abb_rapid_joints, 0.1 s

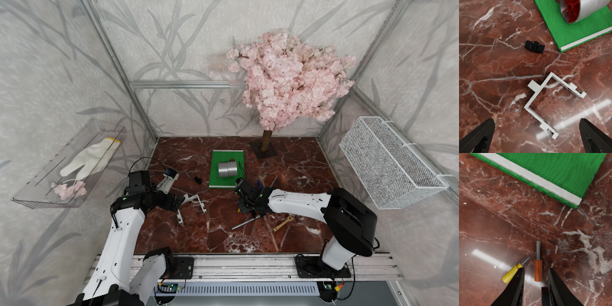R joints 53 103 58 -23 11 24, 259 -14 43, 38 19 -90, 44 -90 0, 24. L joints 14 58 44 -47 21 33, 251 302 153, 52 -25 -82, -43 -90 0, 96. Camera -54 58 797, 64 0 -77, -1 -100 0
T_ROB_R: MoveAbsJ [52.9,102.5,58.2,-22.7,11.1,24.3], vmax, fine, tool0;
T_ROB_R: g_MoveTo 23.8;
T_ROB_L: MoveAbsJ [14.3,58.4,43.8,-47.4,21.0,33.5], vmax, fine, tool0;
T_ROB_L: g_MoveTo 95.6;

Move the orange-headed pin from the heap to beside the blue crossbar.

T_ROB_R: MoveAbsJ [52.6,105.3,54.8,-17.7,10.4,24.0], vmax, fine, tool0;
T_ROB_R: g_MoveTo 22.7;
